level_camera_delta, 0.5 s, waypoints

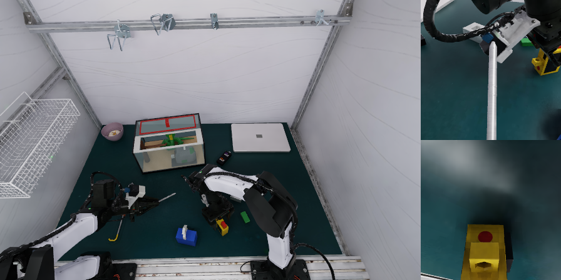R 27 805 288, 18 93 -31, 83 2 55, 63. L -225 731 339, 93 26 25, 26 0 -96, 16. Camera 856, -1 74 67, 100 2 0

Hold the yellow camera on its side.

R494456507502500501502 L500500500500500500484
